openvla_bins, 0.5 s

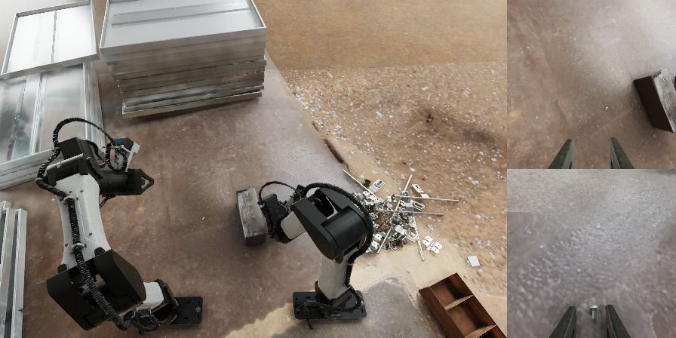R 153 137 956, 42 -23 88, 85 42 -30, 24. L -304 36 754, 38 3 93, 93 -3 -38, 29. Camera 881, 0 -57 -82

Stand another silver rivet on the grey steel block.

127 123 123 130 127 130 0 128 128 128 128 128 128 82
